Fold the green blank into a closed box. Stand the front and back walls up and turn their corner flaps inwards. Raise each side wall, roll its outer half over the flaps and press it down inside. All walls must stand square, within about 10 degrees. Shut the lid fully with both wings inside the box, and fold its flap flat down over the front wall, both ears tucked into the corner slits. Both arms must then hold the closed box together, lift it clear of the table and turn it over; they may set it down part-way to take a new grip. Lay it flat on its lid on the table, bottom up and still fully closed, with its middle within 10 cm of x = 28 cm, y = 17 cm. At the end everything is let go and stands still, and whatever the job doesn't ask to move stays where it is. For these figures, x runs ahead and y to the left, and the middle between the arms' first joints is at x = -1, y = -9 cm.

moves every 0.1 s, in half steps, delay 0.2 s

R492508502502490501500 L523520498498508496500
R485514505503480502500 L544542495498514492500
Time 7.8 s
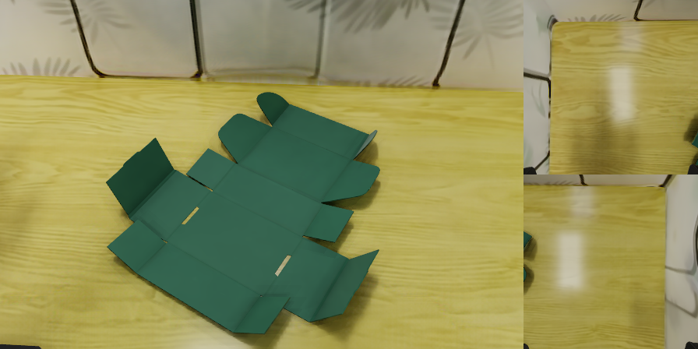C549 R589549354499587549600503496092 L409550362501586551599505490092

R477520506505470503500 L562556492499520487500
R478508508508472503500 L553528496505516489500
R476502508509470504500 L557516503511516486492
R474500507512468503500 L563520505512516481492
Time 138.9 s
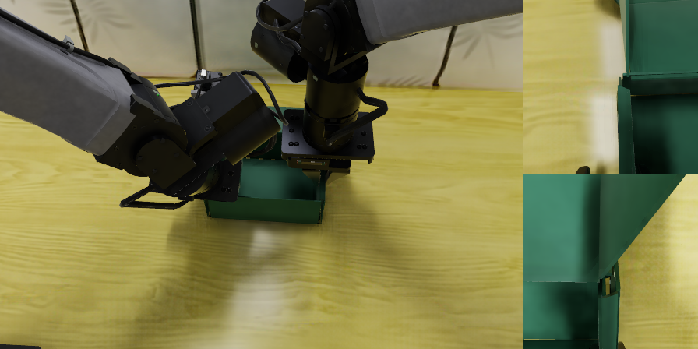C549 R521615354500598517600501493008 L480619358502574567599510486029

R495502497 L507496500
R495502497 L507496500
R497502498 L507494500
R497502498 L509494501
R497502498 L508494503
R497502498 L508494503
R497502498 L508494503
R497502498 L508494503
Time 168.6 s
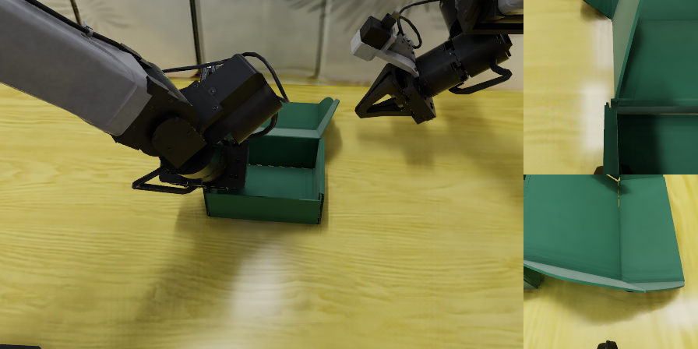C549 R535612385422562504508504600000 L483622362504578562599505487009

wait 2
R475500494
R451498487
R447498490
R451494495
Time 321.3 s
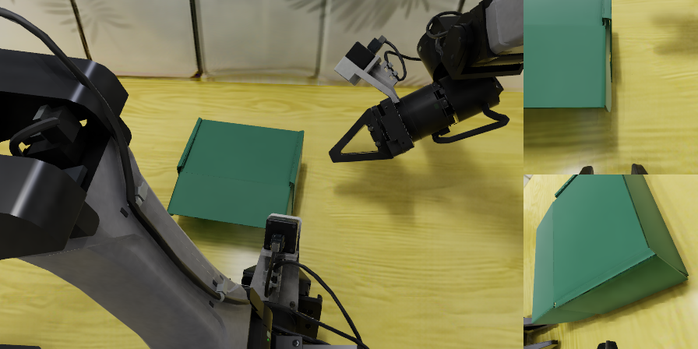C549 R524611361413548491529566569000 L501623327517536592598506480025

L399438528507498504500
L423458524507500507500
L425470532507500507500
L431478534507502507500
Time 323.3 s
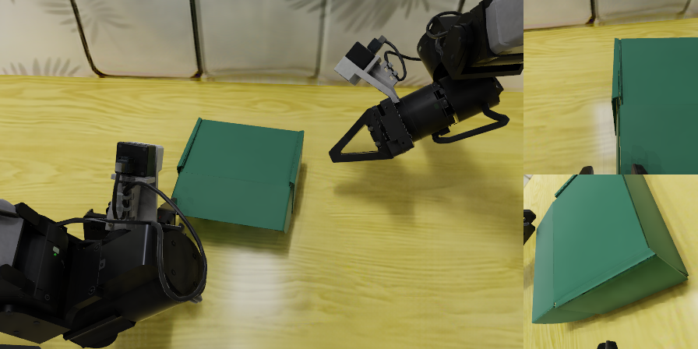C549 R524611361413548491529566569000 L469612340513533593598509483025

L497494498
L498494499
hold
hold
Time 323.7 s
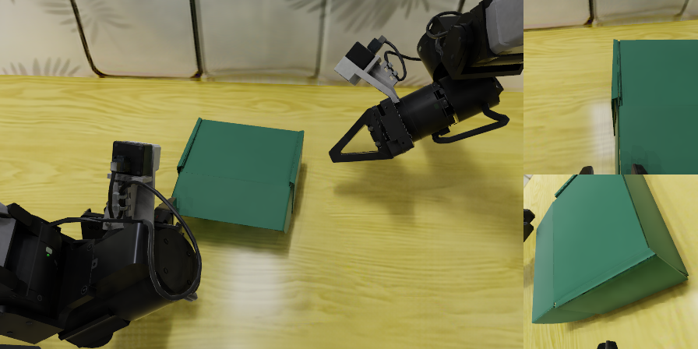C549 R524611361413548491529566569000 L469612340515533593598507481025

hold
hold
hold
L500504504
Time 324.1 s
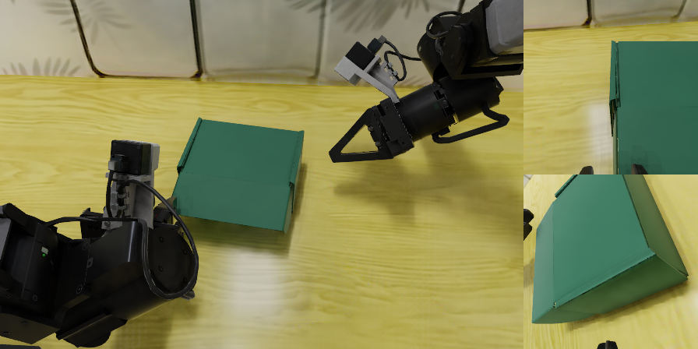C549 R524611361413548491529566569000 L469612340516533593598506481025

L499510509
L499514513
L501516513
L505516508
L507514504
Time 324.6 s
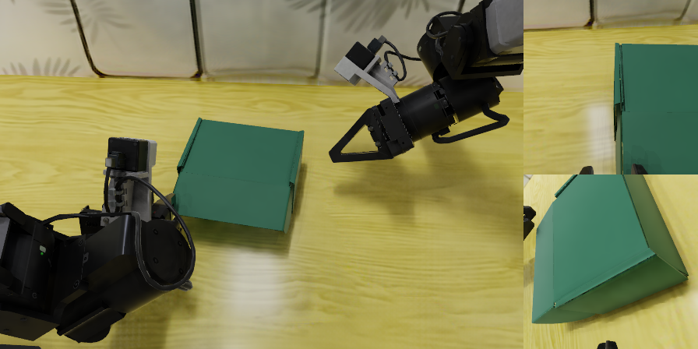C549 R524611361413548491529566569000 L468612342515533593598505482025

L506512502
L502514501
L500514500
L500516500
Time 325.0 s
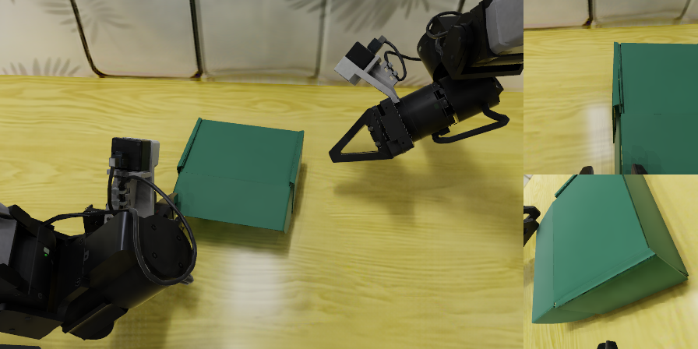C549 R524611361413548491529566569000 L469613343516532593598504481024

L500516500
L499516502
L497514501
L497514501
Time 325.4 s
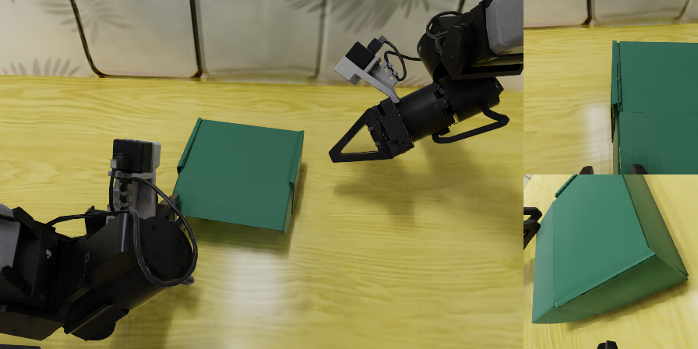C549 R524611361413548491529566569000 L469614343516532593598504481024

L500514500
L500516500498500506500
L500518500498500506500
L500516500
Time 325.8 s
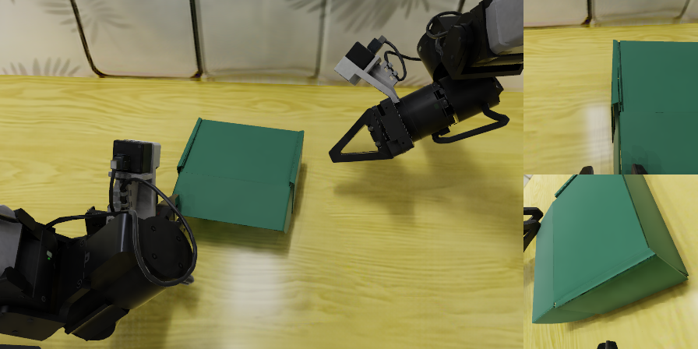C549 R524611361413548491529566569000 L469614343516532593598505481024

L500516500
L499514502
L499516502
L499516502
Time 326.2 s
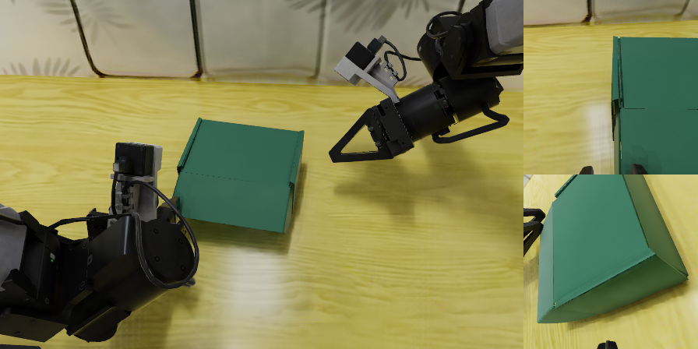C549 R524611361413548491529566569000 L469615343516532593598505481024

L500516500
L499516502
L499514502
L498514499
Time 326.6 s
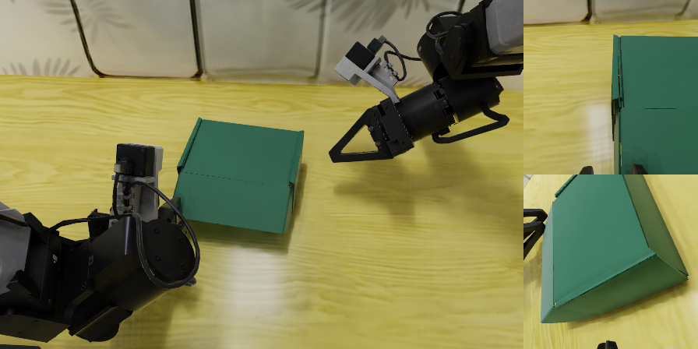C549 R524611361413548491529566569000 L470616343516532593598505482024

L498514499
L498514499
L498512499
L497510498
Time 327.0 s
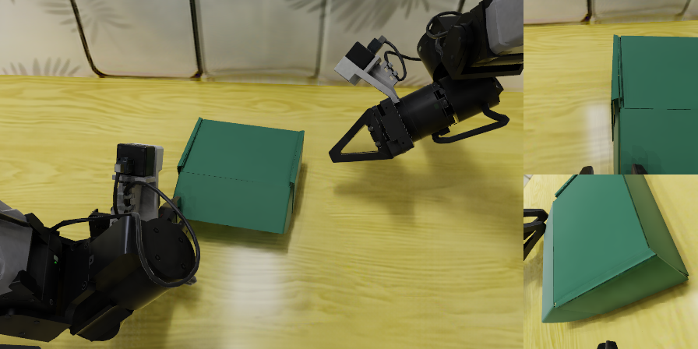C549 R524611361413548491529566569000 L470616343516532593598505482024

L498506499
L498506499
L498504499
hold
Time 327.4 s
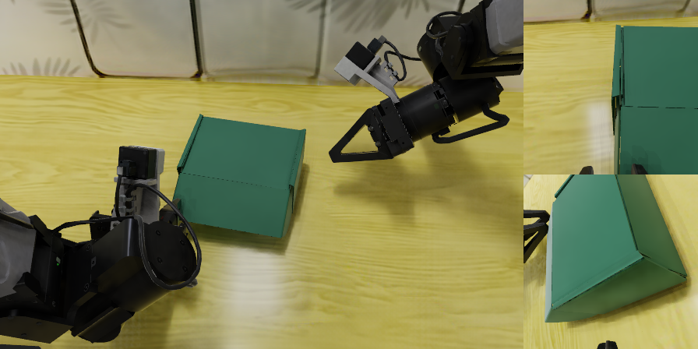C549 R524611361413548491529566569000 L469617343515533593598506481024

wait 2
R496496502503496492500
R493492503507492485500 L499498497
R493488507511488479500 L499496497
R490480512515486476500 L499494497
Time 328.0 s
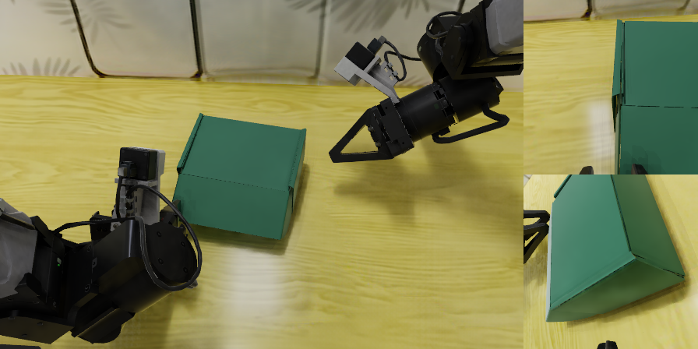C549 R524611361414551490530565570000 L469617343515533593598507481024

R490474512519484474500 L499492497
R492474509519484474500 L499488497
R494472510518484471500 L500486496
R494470510520484472500 L503482495
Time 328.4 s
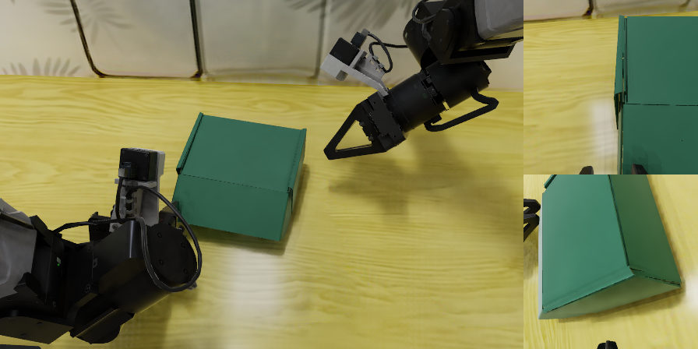C549 R521610362421560487532557576000 L468617343515534593598509481024

R494466513520486472500 L503482495
R496466509520486472500 L504480493
R496464509522486474500 L512470489502498494500
R495462511522484474500 L520462484502498494500
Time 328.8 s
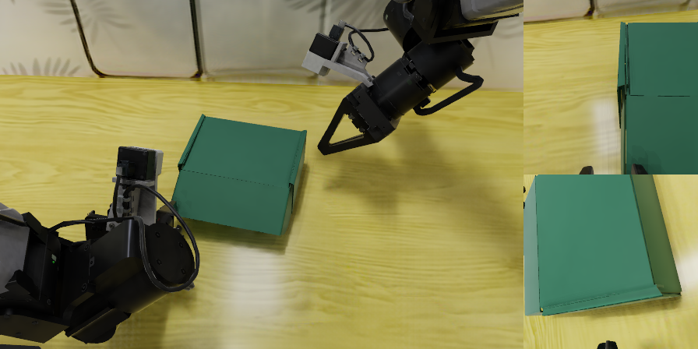C549 R519609363430570486532549581000 L468617342515535593598510481024

R495468511521486475500 L549462484504500493500
R495474511520486477500 L569468485504498493500
R497480508516490482500 L560478488505496496500
R497484508516490482500 L561484490506496499500
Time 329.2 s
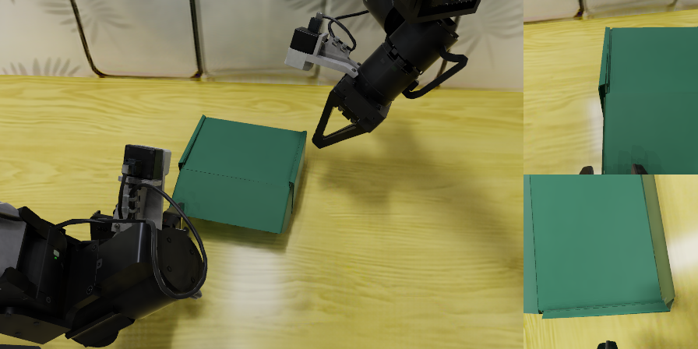C549 R517607364438577486531540586000 L475613340518536592597507478024

R495486511516490482500 L564484489507496500500
R494484513514492485500 L559484490508496498500
R491486513515490484500 L563484491508498495500
R491492513515490481500 L559486493508496495500
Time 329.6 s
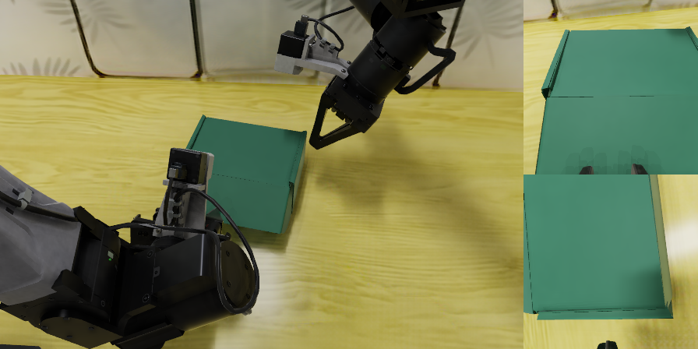C549 R516607364444582487530534589000 L486613337520536591597508476024

R491496513516488479500 L566488493508498498500
R491500513515490481500 L564486493507498497500
R497506512512492481500 L552486493507496497500
R500506512507494485500 L531486496508496498500
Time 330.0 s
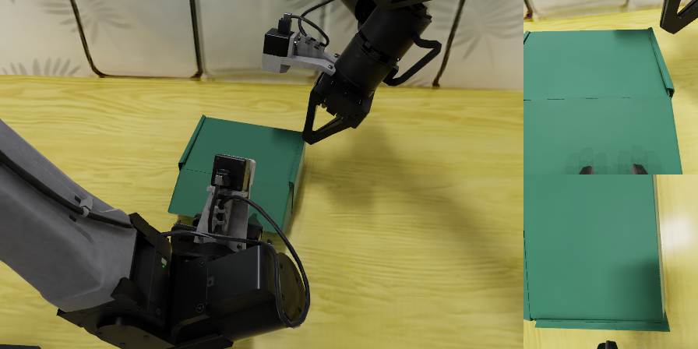C549 R513606364450586490528526592000 L496614336522536591596507474024

R500504512506494487500 L527488496508496498500
R499502513508494488500 L521488497508496498500
R498500511508494488500 L527486498508496498500
R496500509506494490500 L527484498508496495500
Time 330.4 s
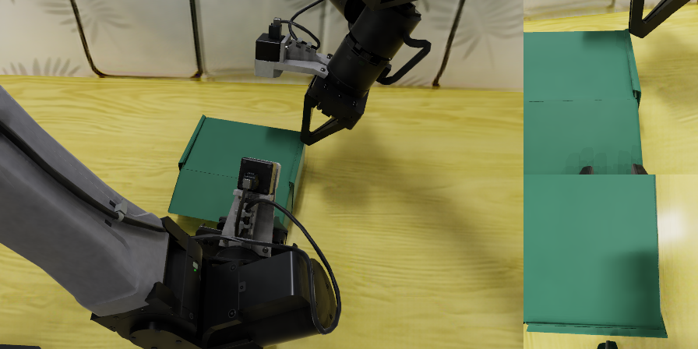C549 R513608365455589491527523593000 L500614335522537590596508474024

R496500509506496490500 L525484497508496498500
R496502509505496489500 L524486496508496498500
R496502509506496490500 L524486496508496498500
R496500509505496492500 L518486497508496498500
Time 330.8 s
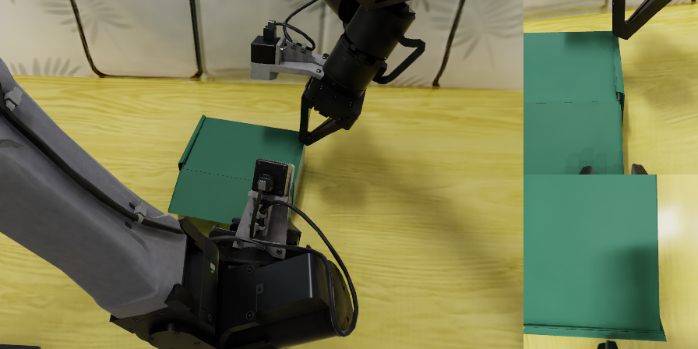C549 R513608365458590492526520594000 L505614335523536590596507473024

R498498511504496493500 L512486500508496498500
R500498512504498493500 L507486500507496497500
R500498512504498493500 L507486500508496498500
R499498509503498495500 L506486502508496498500
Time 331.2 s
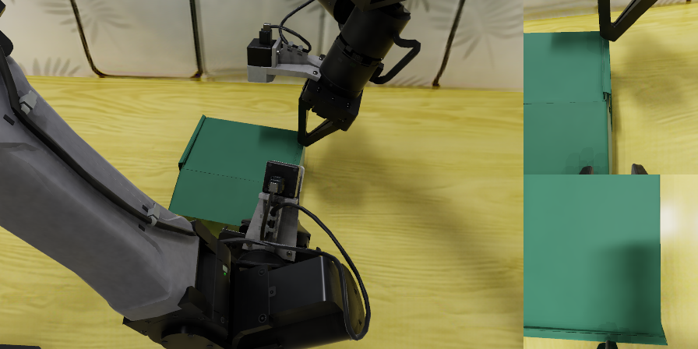C549 R512608365459591492526520595000 L506614335523536590596507473024

R498498506 L507486500508496498500
L504488500507496497500
L503490499504496498500
L500496500
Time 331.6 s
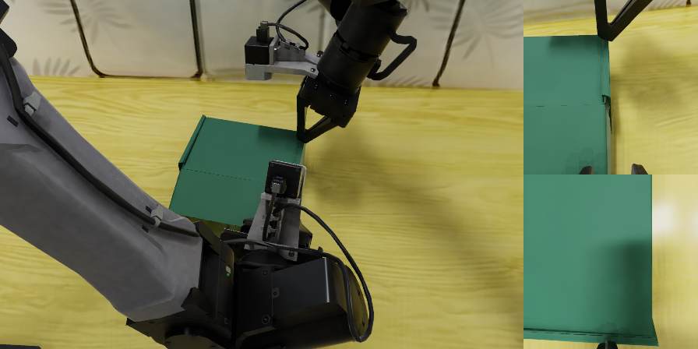C549 R512608366460592494525518595000 L506613335522534591596507474024

hold
hold
hold
hold
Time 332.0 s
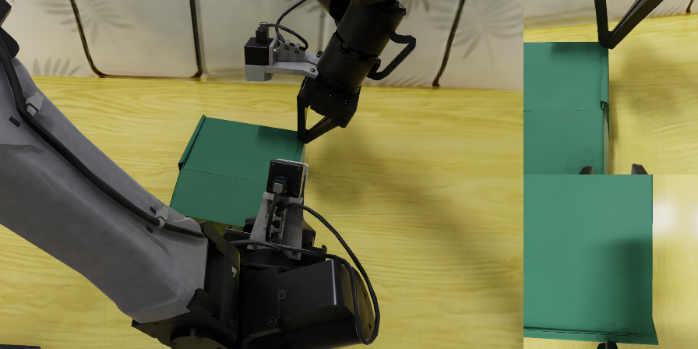C549 R512608366461592493525518595000 L506613335521533592597507476024

hold
R497504501 L502502501
R494506501 L501504503
R492508502 L502508504
R490510505 L501510506
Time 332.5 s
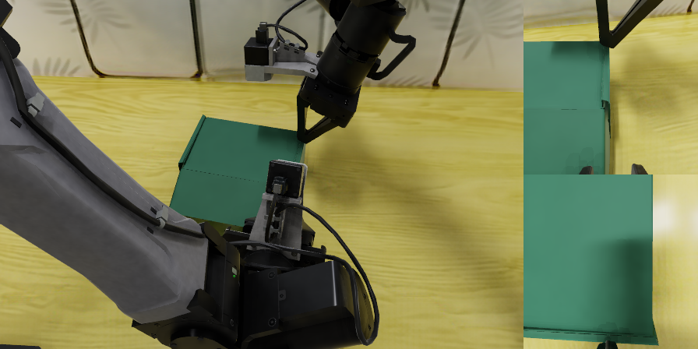C549 R512609366461592493525518595000 L506613335521533592597507476024

R491508506 L501510506
R493506507 L503508507
R495504508 L503508507
R496506509 L505508508
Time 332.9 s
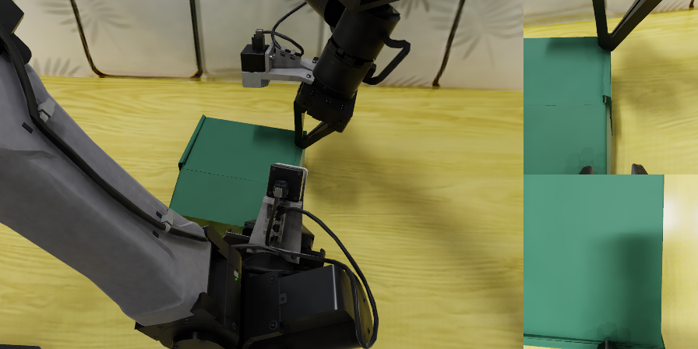C549 R511610365462592491524519595000 L506614335520533592597508476024

R495508508 L505510508
R496510507 L505510508
R496510507 L502510508
R497510505 L502510508
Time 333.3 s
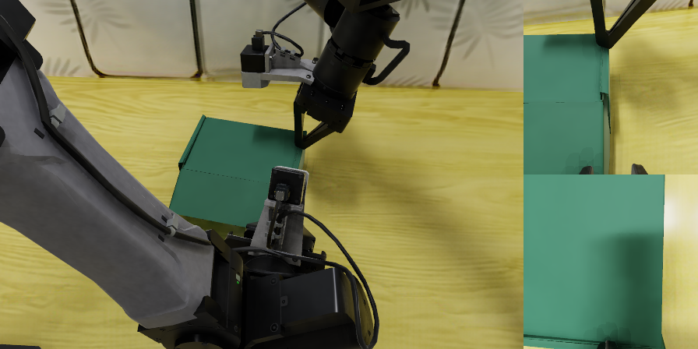C549 R511610365462592491524519595000 L507615335521533592597508475024

R497510505 L501510510
R497510505 L498514511
R497508505 L498514511
R498508503 L497516512
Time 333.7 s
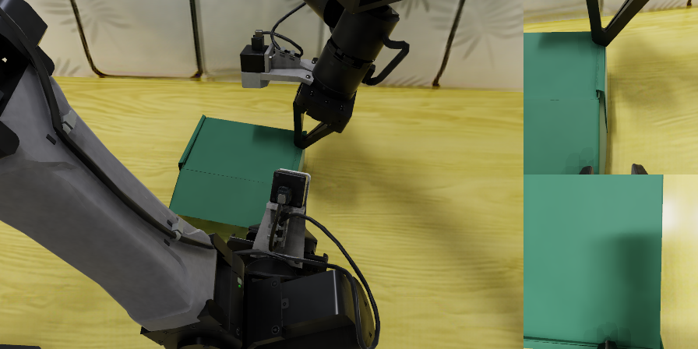C549 R511610365462592492524519595000 L507616335521533592597507475024

R500510500 L497516512
R502508497 L496518514
R502508497 L495522516
R502508497 L495524516
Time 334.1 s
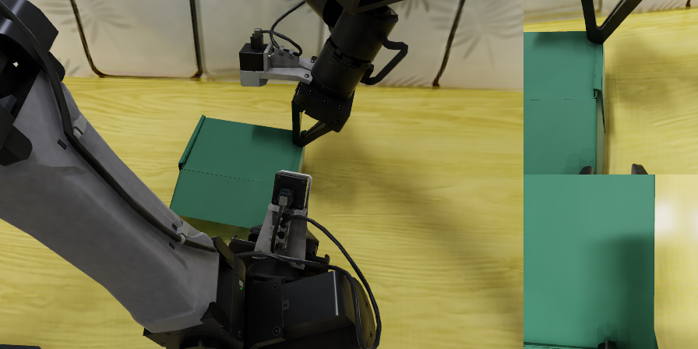C549 R511610366461592493524518595000 L508616335521532592597507475024

R502508497 L494528517
R502508497 L495532518494502501500
R502508497 L494534520493502500500
R502508497 L494538520492502502500
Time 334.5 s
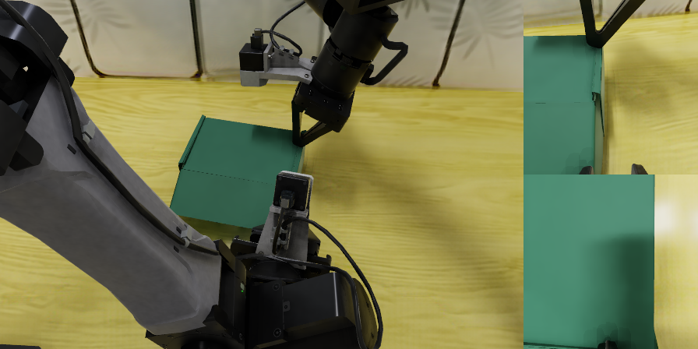C549 R511610366461592493524518595000 L508616335521529593597507476024

R502508497 L491538518489502502500
R503508495 L489540517488504504500
R503508495 L490540515488504504500
R503508495 L490540515488504504500
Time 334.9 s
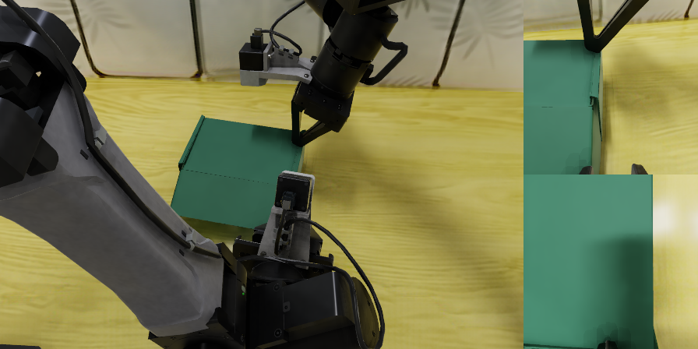C549 R511610366461592493525517595000 L509616336521527594597506476024

R503508495 L489540514487504506500
R503508495 L489540514487504506500
R503508495 L489540514487504506500
R503508495 L489540514487504506500
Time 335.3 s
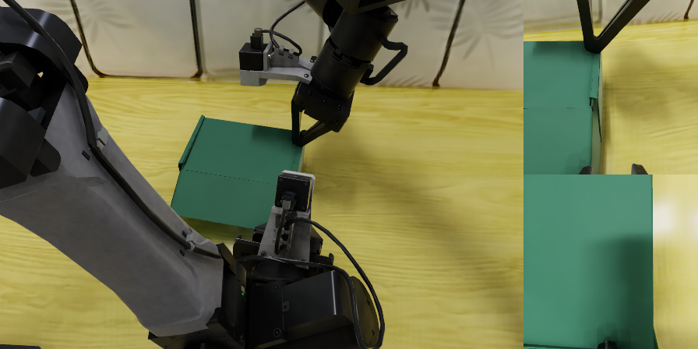C549 R511610366461592493525517595000 L509616336521527594597506477024

R503508495 L489540514487504506500
R503508495 L489540514487504506500
R503508495 L489540514487504506500
R503508495 L489540514487504506500
R503508495 L489540514487504506500
R500500500500500500500 L500500500500500500500
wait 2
L498502503
L497494501
L498484496
L509486494495490504491
L518488495490480508491
L523492494488472511489
L506510490487470520493
L474540500485466531495
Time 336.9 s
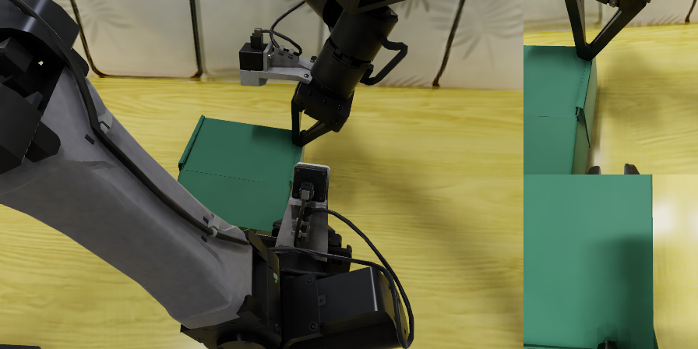C549 R511610366461592493525517595000 L518612336513531594599502485010

L459554509483464534500
L453558515481464533493
L453552517481468530495
L452542519483470527500
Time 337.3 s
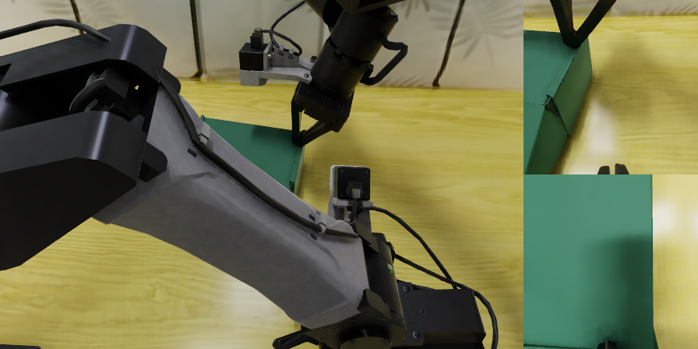C549 R511610366461592493525517595000 L519619336496537593599511500000

L456526512486478522500
L460520507489486517500
L461518506490490515500
L464518508491492513500
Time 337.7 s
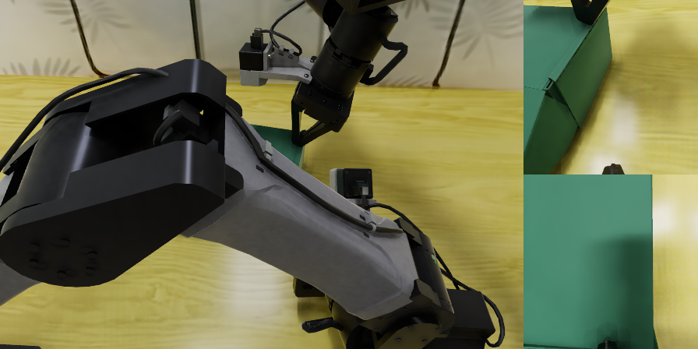C549 R511610366461592493525517595000 L517622338485539591598517508000

L464522512492492512500
L464526512492492512500
L462528511491494513500
L464528508491494513500
